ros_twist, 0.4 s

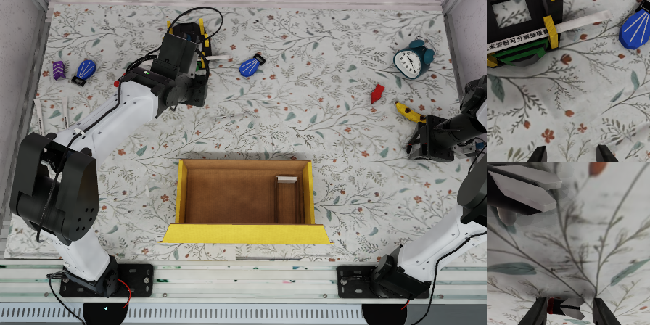R 312 -414 16, 2 26 -96, -99 11 1, 39. L 437 124 90, 50 -18 -85, -23 -97 7, 36. Camera -6 11 867, 31 -1 -95, 1 -100 1

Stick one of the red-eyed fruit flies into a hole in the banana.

right_twist: {linear: {x: -0.001, y: -0.002, z: 0.001}, angular: {x: 0.00, y: 0.00, z: 0.00}}
right_gripper: {position: 0.040}
left_twist: {linear: {x: 0.000, y: 0.000, z: 0.000}, angular: {x: 0.00, y: 0.00, z: 0.00}}
left_gripper: {position: 0.036}
